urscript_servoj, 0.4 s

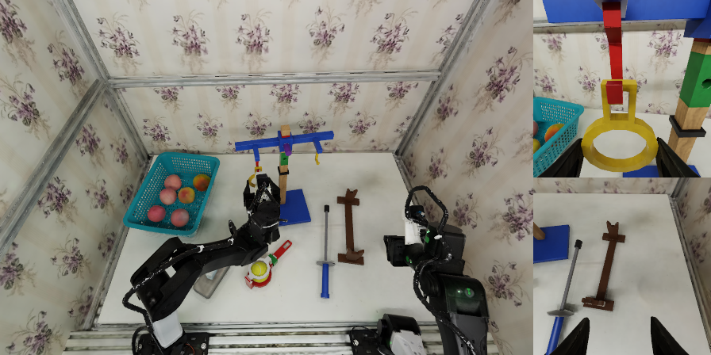R joints -10 38 53 -57 -6 -6, 210 -321 241, 75 -1 -66, -1 -100 0, 53. L joints -48 103 59 43 -57 0, 411 52 243, 99 15 -1, 15 -99 -2, 63. Camera -113 27 923, 63 0 -78, -2 -100 -1
servoj([-0.1713, 0.6691, 0.9182, -0.9958, -0.1043, -0.0989]) # right
rq_move(111) # right
servoj([-0.8427, 1.7943, 1.0228, 0.7567, -0.9942, -0.0048]) # left
rq_move(84) # left

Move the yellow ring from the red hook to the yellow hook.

rq_move(110) # right
servoj([-0.8412, 1.7661, 1.0343, 0.7319, -0.9932, -0.0041]) # left
rq_move(113) # left
